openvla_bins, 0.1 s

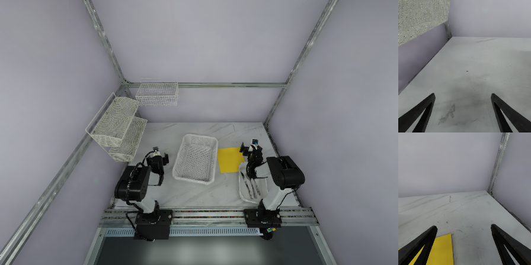R 365 87 965, 17 -63 76, 99 12 -12, 94. L -296 164 950, -31 -40 86, 95 -15 28, 94. Camera 900, 1 -65 -76

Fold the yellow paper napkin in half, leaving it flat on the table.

127 130 128 115 126 126 146 128 128 128 128 128 128 255
